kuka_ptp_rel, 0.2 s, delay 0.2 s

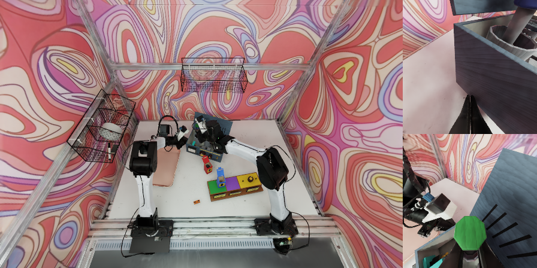R joints 39 120 93 3 1 0, 483 79 184, 72 55 -42, 61 -79 0, 20. L joints -3 127 82 -6 54 40, 494 143 67, 33 -83 -46, -91 -41 9, 0. Camera -121 64 886, 64 -1 -77, -1 -100 0

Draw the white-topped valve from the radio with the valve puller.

R: PTP_REL {A1 0.02, A2 0.28, A3 -0.44, A4 0.73, A5 0.13, A6 0.11}
R: GRIP(3.3)
